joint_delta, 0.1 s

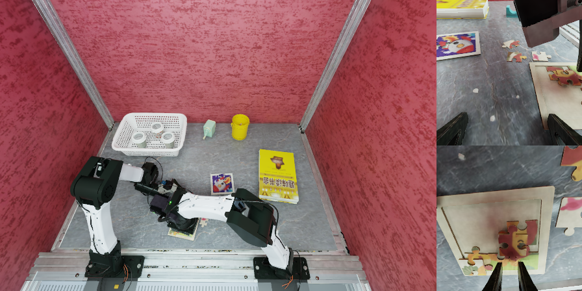R joints 70 117 86 -57 0 86, 130 61 27, 1 2 -100, -27 -96 -2, 17. L joints -10 117 54 -31 67 95, 259 104 15, -19 -90 -40, -98 21 1, 93. Camera -118 -66 866, 63 0 -78, 1 -100 1

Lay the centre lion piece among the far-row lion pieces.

R503509494505499504499 L500501493518472507501
